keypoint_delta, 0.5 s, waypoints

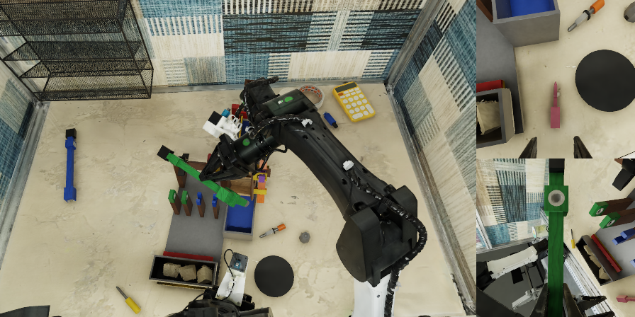R -68 595 292, -81 47 -34, 44 88 17, 14. L -18 768 88, 15 87 47, 95 0 -30, 36. Camera 827, -1 87 49, 100 1 0

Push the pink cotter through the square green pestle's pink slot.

R500499500506513502494489497 L507517510502498502511501499
